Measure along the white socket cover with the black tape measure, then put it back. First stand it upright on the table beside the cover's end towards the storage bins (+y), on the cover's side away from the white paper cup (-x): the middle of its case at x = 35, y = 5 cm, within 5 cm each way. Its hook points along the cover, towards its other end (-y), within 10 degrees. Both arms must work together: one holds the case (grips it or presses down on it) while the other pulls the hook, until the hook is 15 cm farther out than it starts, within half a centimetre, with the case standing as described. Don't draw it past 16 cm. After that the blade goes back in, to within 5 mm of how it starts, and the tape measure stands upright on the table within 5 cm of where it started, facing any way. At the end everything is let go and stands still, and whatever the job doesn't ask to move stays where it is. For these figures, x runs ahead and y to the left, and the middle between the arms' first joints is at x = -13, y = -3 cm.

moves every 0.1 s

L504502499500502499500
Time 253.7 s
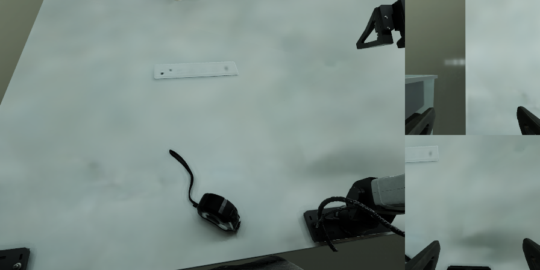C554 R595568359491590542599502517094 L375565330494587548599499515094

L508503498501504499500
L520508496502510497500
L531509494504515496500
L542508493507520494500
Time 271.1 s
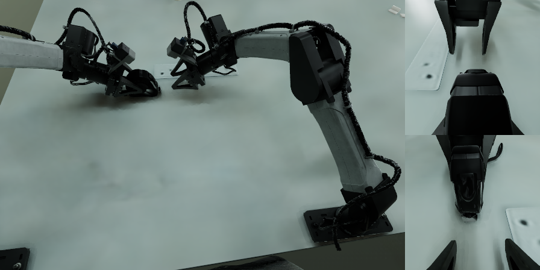C554 R485632394418556489487500599055 L460634388589543510513497401045

R496503497 L498509507
R497499498 L499509507
R498497499 L499509507
R499497499 L499509507
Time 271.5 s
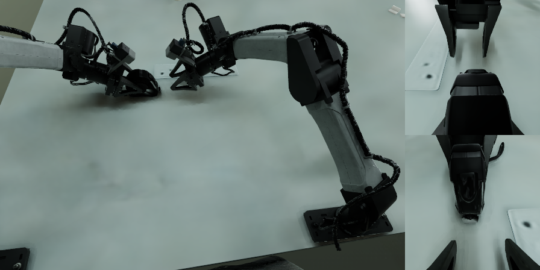C554 R484633393418556489487501599055 L460634388590543510513497401045

L499509507
L499509507
L499509507
L499509507
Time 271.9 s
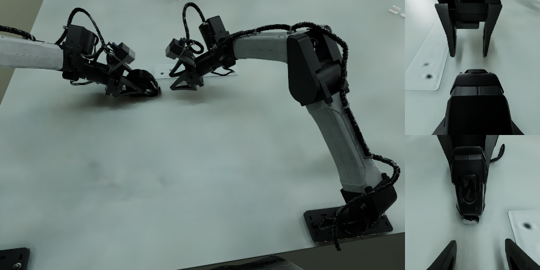C554 R483633393418555488486501599055 L460634388590543510513496401045

R495505495499500499492 L499507504
R490508492499500499492 L500505501
R489509491 L500504500
R489511491500500499495 L499504501
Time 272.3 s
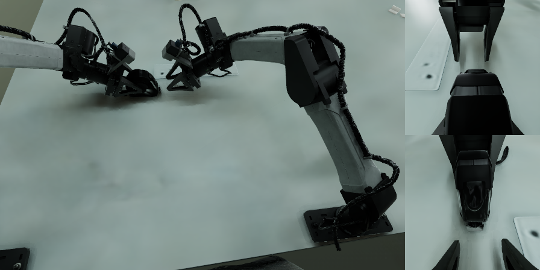C554 R480633391417555487485501599046 L460634388590543510513497401045

R492512494500501499495 L498504501
R495514496 L498504501
R497517496499502497500 L498505501
R499517497499502497500 L498504501
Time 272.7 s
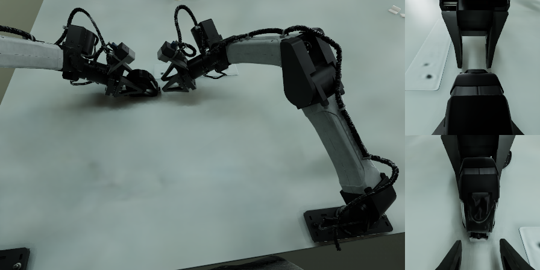C554 R477633390416553487484500599043 L460634388590543510513497401045

R498517497499502496500 L498504501
R498516499499502496500 L498504501
R496516499500502497500 L498504501
R498513501500503497500 L498504501
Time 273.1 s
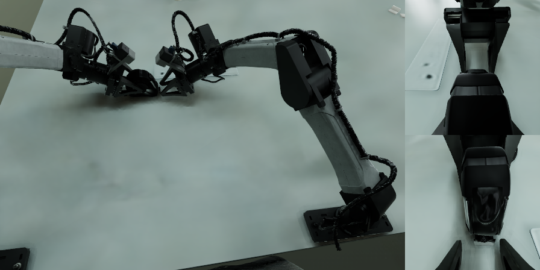C554 R476637388417554485484503599043 L460634388590543510513497401045

R499507503501503498500 L498504501
R500504505502503498500 L498504501
R501504505502503497500 L498505501
R502505505502503497500 L498504501
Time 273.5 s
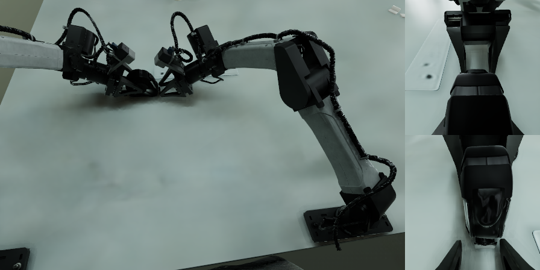C554 R475637388417554485484503599043 L460634388590543510513497401045

R502505504502502497500 L498504501
R501504503502502498500 L498504501
R501503502 L498504501
R501502501 L498504502
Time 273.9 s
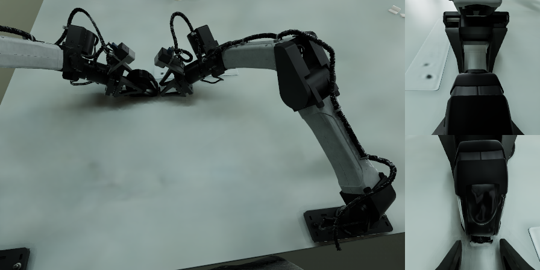C554 R476638389418555488486501599043 L460634388590543510513497401045

L498505501
L498504502
L498504501
R501501498 L498504501
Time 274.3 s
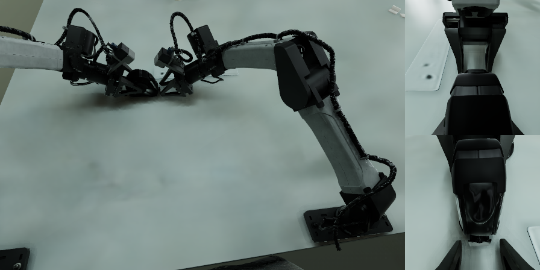C554 R476638389418556488486501599043 L460634388590543510513497401045

R501501498 L498505501
L499504501
L499504501
R499498500 L499504501
R499498500 L499504501
R499498500 L499504501
R500498500 L498505501
R500498500 L498505501
R500498500 L499504501
R500498500 L499504501
R500498500 L499504501
R500498500 L498504502
R500498500 L498504501
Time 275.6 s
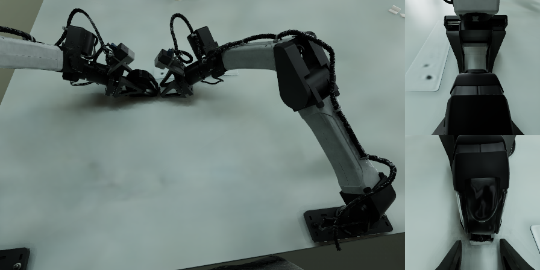C554 R476639389418556488486501599043 L460634388590542510512497401045

R500498500500500500460 L499504501
R500498500500500500460 L499504501
R500498499499499500479 L499504501
R500498499499499500479 L499504501
R500498499499500500479 L499504501
R509498500 L499504501
R518498502 L499504501
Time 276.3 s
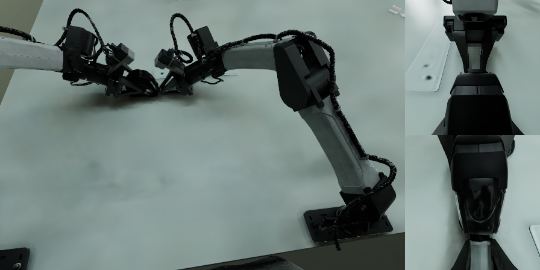C554 R476639389418556489487501599022 L460634388590542510512498401045

R532498503 L499504501
R544498502 L499504501
R539497502 L499504501
R541497503 L499504501
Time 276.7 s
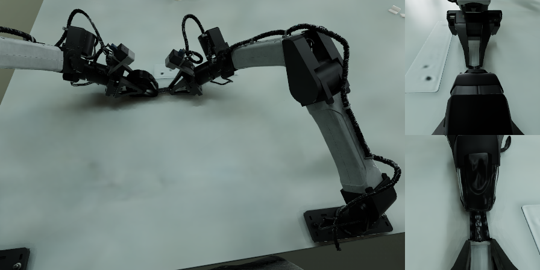C554 R484639390417555489487500599022 L460634388590542510512499401045

R545497503 L499504501
R541497502 L499504501
R546497503 L499504501
R545497503 L499504501
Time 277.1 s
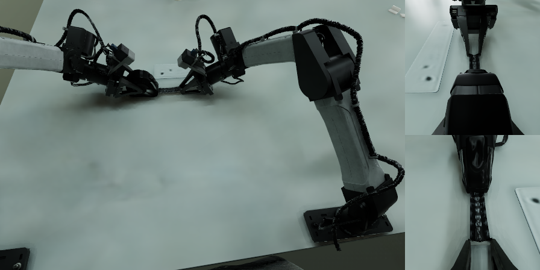C554 R492639391417555489486500599022 L460634388590542510512499401045

R543497502 L499504501
R541497502 L499504501
R537497501 L499504501
R534497501 L499503501
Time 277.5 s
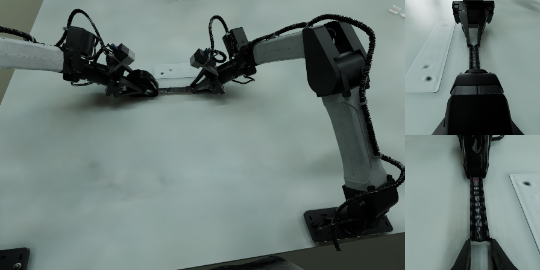C554 R501639392417554488486500599022 L460634388590542510512499401045

R531497500 L498504501
R527497500 L498503501
R525497499 L498503501
R524497499 L498503501
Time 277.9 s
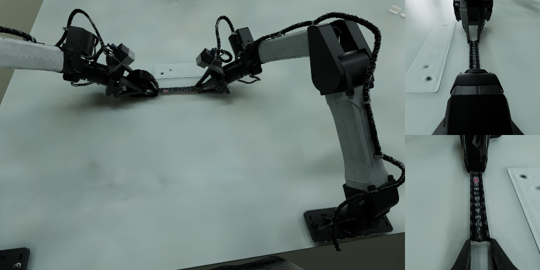C554 R505639393417554488486500599022 L460634388590542510512499401045

R524497499 L499503501
R524497499 L499503501
R524497499 L499503500
R521497499 L499503500
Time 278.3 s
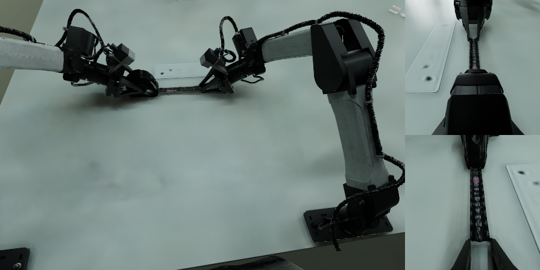C554 R508639393417554488486500599022 L460634388590542510512499401045

R518497498 L499503500
R516496498 L499503500
R515497498 L499503500
R515497498 L499503500
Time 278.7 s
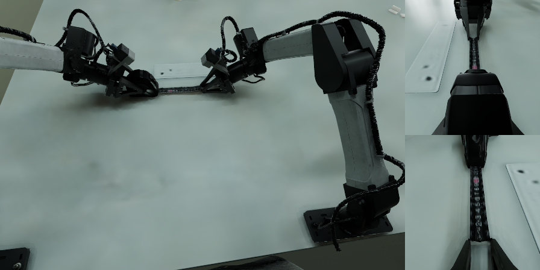C554 R509639393417554488486500599022 L460634388590542510512499401045

R515497498 L499503500
R513497498 L499503500
R508497497 L499503500
R503497497 L499503500
